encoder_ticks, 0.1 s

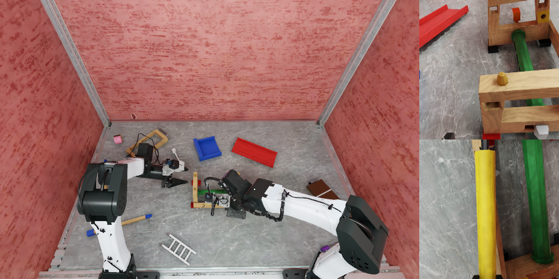R joints 51 92 61 -37 5 -34, 237 -37 88, 29 22 -93, 95 -14 26, 11. L joints -2 114 64 -23 67 82, 364 136 85, 7 -92 -38, -99 -2 -15, 49. Camera -101 51 885, 63 -2 -77, -1 -100 1
2626,3097,2741,1623,2102,1666,11,2022,3340,2776,1783,2809,2977,49

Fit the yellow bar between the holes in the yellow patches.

2613,3107,2739,1637,2089,1656,0,2008,3339,2766,1819,2805,2946,50
